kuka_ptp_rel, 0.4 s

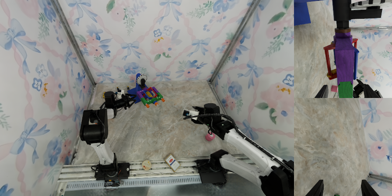R joints 19 54 33 -16 5 -65, 299 -218 170, 79 18 -59, 61 -24 75, 51. L joints 3 104 49 34 61 -71, 423 173 169, 48 -87 -15, 7 -14 99, 47. Camera -123 113 859, 62 -3 -78, -5 -100 1

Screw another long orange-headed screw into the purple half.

R: PTP_REL {A1 7.63, A2 7.81, A3 -0.86, A4 14.55, A5 4.45, A6 -8.71}
R: GRIP(51.7)
L: PTP_REL {A1 -0.02, A2 -0.07, A3 0.07, A4 -0.20, A5 -0.04, A6 -0.01}
L: GRIP(47.6)
